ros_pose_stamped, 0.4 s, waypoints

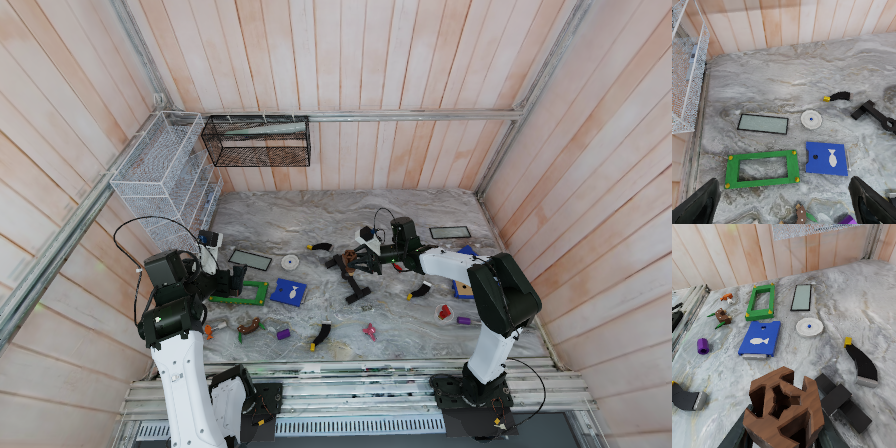R 347 2 132, 8 94 -35, 98 -13 -13, 40. L 248 327 275, 81 -14 -58, -18 -98 -1, 92. Camera -117 59 880, 63 -1 -78, -2 -100 0
right_pose: {position: {x: 0.3469, y: 0.0019, z: 0.1317}, orientation: {x: -0.642, y: -0.511, z: -0.393, w: 0.416}}
right_gripper: {position: 0.0396}
left_pose: {position: {x: 0.2484, y: 0.3269, z: 0.2748}, orientation: {x: 0.884, y: -0.081, z: 0.459, w: 0.038}}
left_gripper: {position: 0.0922}

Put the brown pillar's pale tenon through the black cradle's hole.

right_pose: {position: {x: 0.3522, y: 0.0075, z: 0.1325}, orientation: {x: -0.581, y: -0.544, z: -0.440, w: 0.416}}
right_gripper: {position: 0.0258}
left_pose: {position: {x: 0.2485, y: 0.3270, z: 0.2748}, orientation: {x: 0.884, y: -0.081, z: 0.459, w: 0.038}}
